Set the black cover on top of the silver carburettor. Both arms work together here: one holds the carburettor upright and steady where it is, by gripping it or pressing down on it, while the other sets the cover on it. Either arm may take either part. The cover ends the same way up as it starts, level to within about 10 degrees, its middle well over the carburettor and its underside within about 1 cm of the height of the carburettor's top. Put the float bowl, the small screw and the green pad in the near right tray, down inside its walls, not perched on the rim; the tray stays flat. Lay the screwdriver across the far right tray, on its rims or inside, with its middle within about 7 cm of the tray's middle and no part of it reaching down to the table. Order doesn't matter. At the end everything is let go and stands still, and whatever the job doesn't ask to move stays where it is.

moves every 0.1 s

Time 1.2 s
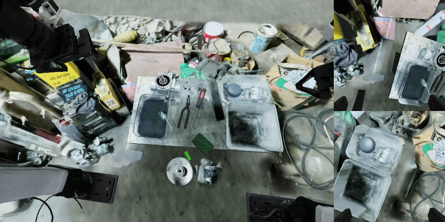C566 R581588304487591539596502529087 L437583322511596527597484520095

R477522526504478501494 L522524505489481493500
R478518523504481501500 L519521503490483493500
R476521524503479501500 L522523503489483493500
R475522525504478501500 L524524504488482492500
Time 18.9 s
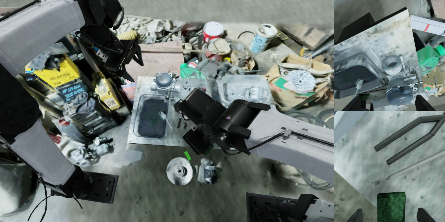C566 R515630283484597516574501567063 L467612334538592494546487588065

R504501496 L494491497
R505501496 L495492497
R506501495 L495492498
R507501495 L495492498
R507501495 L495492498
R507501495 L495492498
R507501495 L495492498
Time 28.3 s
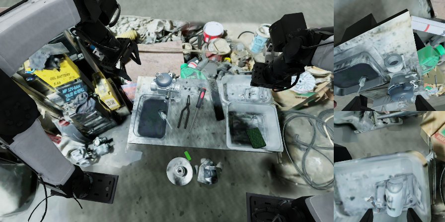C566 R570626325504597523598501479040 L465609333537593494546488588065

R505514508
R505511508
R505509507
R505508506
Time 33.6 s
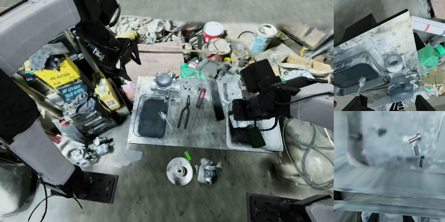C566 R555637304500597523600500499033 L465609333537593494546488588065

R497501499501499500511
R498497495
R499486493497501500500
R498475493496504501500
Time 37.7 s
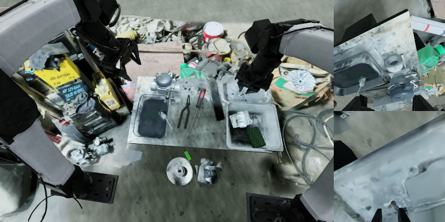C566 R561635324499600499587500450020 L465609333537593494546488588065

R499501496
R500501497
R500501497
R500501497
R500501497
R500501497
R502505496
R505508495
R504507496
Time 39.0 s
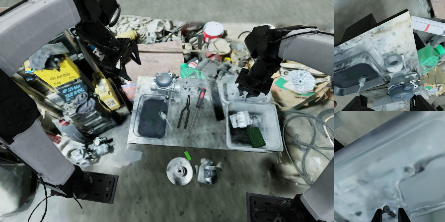C566 R562638321499600496586499449020 L465609333537593494546488588065

R501510504
R501511503
R501509503
R501509503
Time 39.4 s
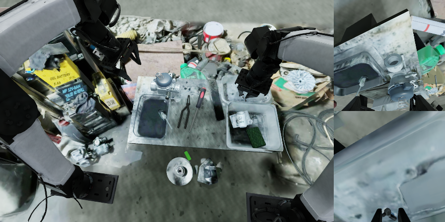C566 R562639321499600496586499449020 L465609333537593494546488588065

R501509503501499499480
R501509503501499499480
R504509501500499498493
R504508501500499498492
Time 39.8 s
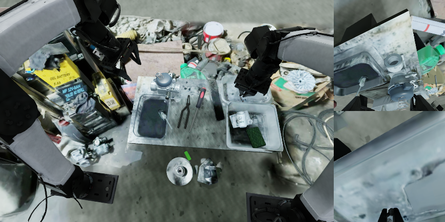C566 R561639322497600497586501449009 L465609333537593494546488588065

R504508501500499498492
R504509501
R504509501
R504509501
R504509500
R504509501
R504499501
R504489501
R504469500
R504449501
R499447491502494498492
R496452476503489498492
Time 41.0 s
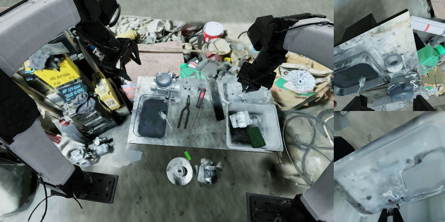C566 R561630322498600496587500450009 L465609333537593494546488588065

R494460466502487498492
R490472460502484498492
R488482460503482499492
R488490460503481499492
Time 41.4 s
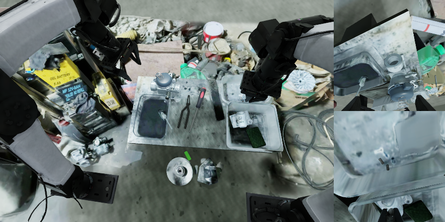C566 R558625307499600493593498463009 L465609333537593494546488588065

R488490464505481499492
R486489468507481500492
R486489469507481500492
R487493469507481501492
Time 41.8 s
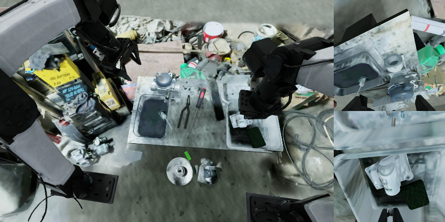C566 R554624293500600492598499481009 L465609333537593494546488588065

R487498469506481501492
R488501469506482501492
R490513481506487501492
R493524493507491501492
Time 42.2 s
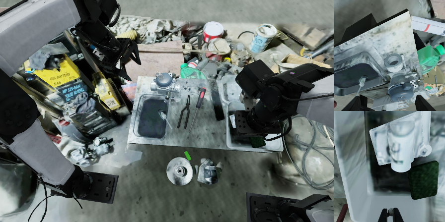C566 R551628281501600492600499496009 L465609333537593494546488588065

R495524504507495501492
R495522509507497501492
R495521513507498501493
R496521512506498501492
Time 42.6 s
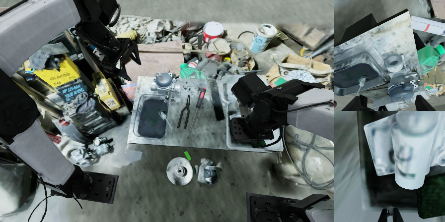C566 R551636280500600493600499498008 L465609333537593494546488588065

R497519510505498501493
R497510510506498501493
R497504510506498501493
R497504510506498501516
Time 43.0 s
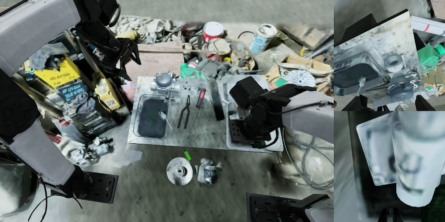C566 R551639280501600492600499498008 L465609333537593494546488588065

R497504510506498501516
R496500510506498501513
R491495511506498504500
R491485511507500503500
R491475511510502503500
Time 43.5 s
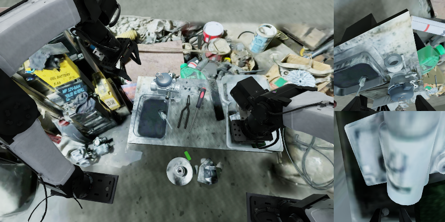C566 R553638280504600493600496498023 L465609333537593494546488588065

R487457516514506502500
R485441520518511501500
R479450529517512500500
R476468533515513498500
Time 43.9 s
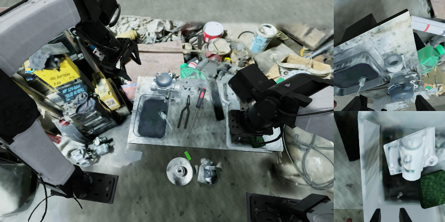C566 R546626286501600507600500491023 L465609333537593494546488588065

R475486535511512497500
R483495526508510497500
R482494530509510498508
R478491536512510499508
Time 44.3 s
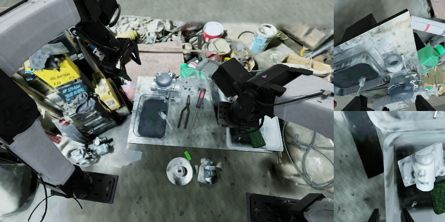C566 R540626293506599510598496483028 L465609333537593494546488588065

R470490544514510499500
R476491535512507500500
R477492535512508500500
R476491537512509499500
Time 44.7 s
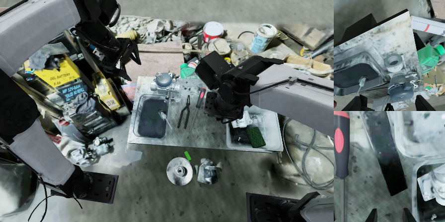C566 R533627302508598516597496476030 L465609333537593494546488588065

R471491541513509499500
R476491534512507499500
R482494528511507499506
R486496525510506500506
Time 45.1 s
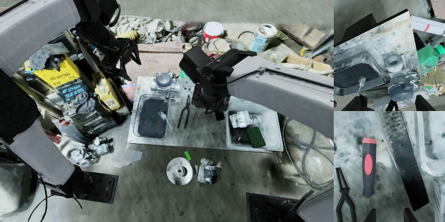C566 R526628309511597522596496471034 L465609333537593494546488588065

R486497525509505500500
R486497522509504500500
R487495521509504500500
R488494519509503500500
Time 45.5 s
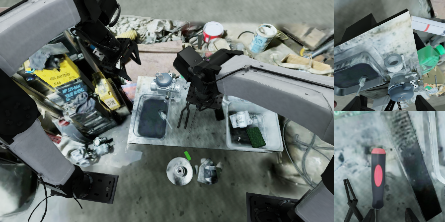C566 R523630313512596523595496468036 L465609333537593494546488588065

R490495516508503501500
R493497514507502501500
R494499512507502501500
R494499511507501501500
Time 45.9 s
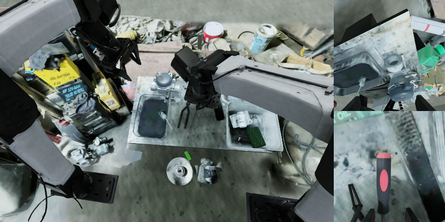C566 R522631315512596525594497466036 L465609333537593494546488588065

R495498510506501500500
R497498508505501499500
R497498507505501499500
R497497507505501499500
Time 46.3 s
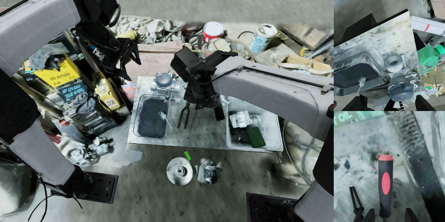C566 R522632315512596526594497466036 L465609333537593494546488588065

R497495507505501500500
R497495506505501500500
R497495507505501500500
R497495506505501500500
R498496506504500500500
R498496506504500500500
R498496506504500500500
R497496506504500500500
R498496506504500500500
R498496505504500499500
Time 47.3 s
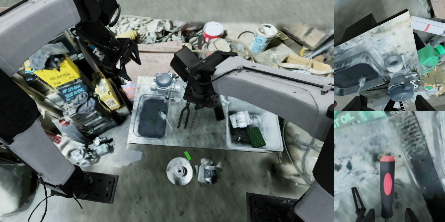C566 R521632316512596527594498466036 L465609333537593494546488588065

R498496505504500499500
R499496505504500499500
R498496504503500499500
R498496504503500499500
R498496504503500500500
R499496504503500499500
R498496504503500499500
R498496504503500499500
R498496504503500500500
R498496504503500500500
R498496504503500500500
R497504507503501500500
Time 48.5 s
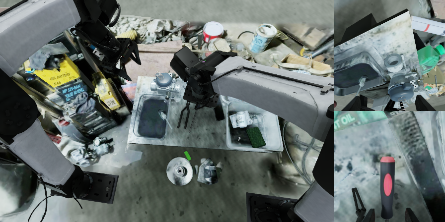C566 R521632316512595527594498466036 L465609333537593494546488588065

R496512509503502500500
R497520508503502499500
R498525506502502499500
R499523504
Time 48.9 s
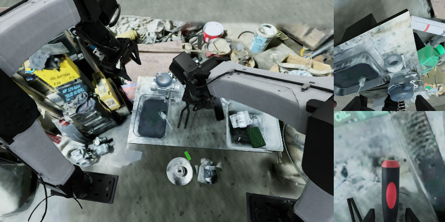C566 R521638317513595527594497465036 L465609333537593494546488588065

R498520505503501500500
R498512505504501501500
R499510503
R500510501501501500464
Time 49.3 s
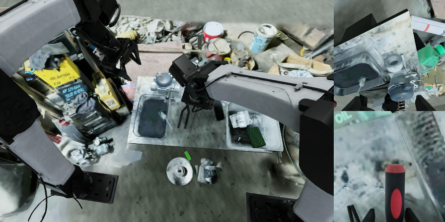C566 R520639319512595531594500465027 L465609333537593494546488588065

R501510500500501499464
R502504498499501499483
R502499498498501499482
R503489498498501499482
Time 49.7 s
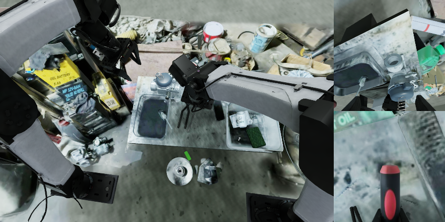C566 R520639319512594531594500465019 L465609333537593494546488588065

R503479498
R502458499
R500439502501500501490
R509437507502492502490
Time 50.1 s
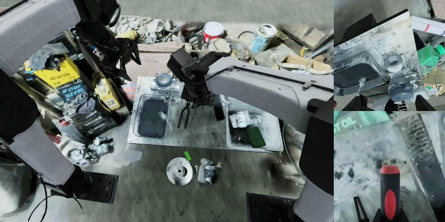C566 R520632318514595528594497465019 L465609333537593494546488588065

R520440509503485502490
R530457511502478501490
R534472514502474501490
R531485513502471501490
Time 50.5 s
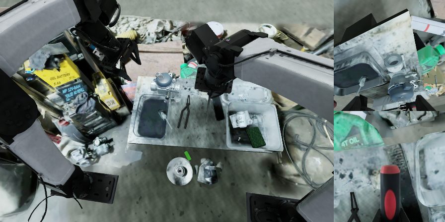C566 R530622322508595529598497481019 L465609333537593494546488588065

R526490514503469502490
R522486518505468503490
R520482521507467505490
R520480522508467505490
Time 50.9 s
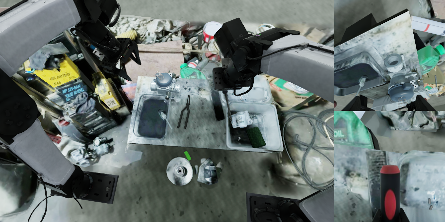C566 R541624325500596527600498506019 L465609333537593494546488588065

R520481521508466505490
R520481520508466505490
R520482520508466505490
R520482520508466504490
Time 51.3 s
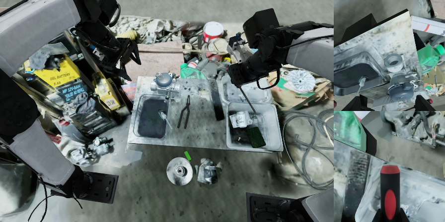C566 R550624329491596526596501529019 L465609333537593494546488588065

R519482521508466504490
R518484522508465504490
R519490520506465504490
R516505515504469504490
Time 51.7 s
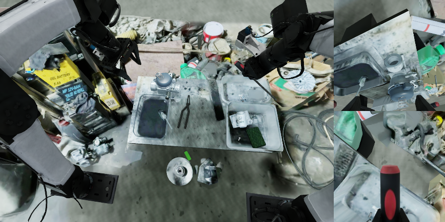C566 R561622336481595526582501557019 L465609333537593494546488588065

R512516512503472504490
R503522507503479504490
R496522506504486504490
R492516507505491504490
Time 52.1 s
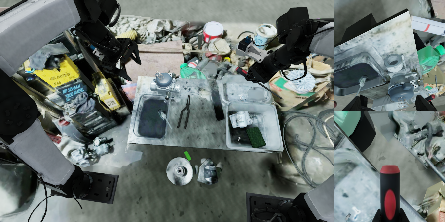C566 R566631336476595521572503569019 L465609333537593494546488588065

R492514507505494504490
R493508508505496504490
R493507505503497504490
R493507505503497504517
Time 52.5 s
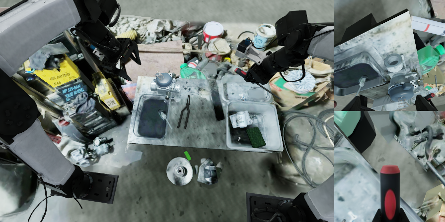C566 R566632337475594522571502570019 L465609333537593494546488588065

R493506505503497504517
R493502505503497504515
R495495503502497503500
R494486503501497503500
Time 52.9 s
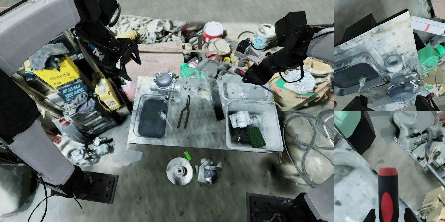C566 R565633338474594523570502571034 L465609333537593494546488588065

R494477503501498503500
R498458500501498503500
R501443498502498503500
R508436490502498503500
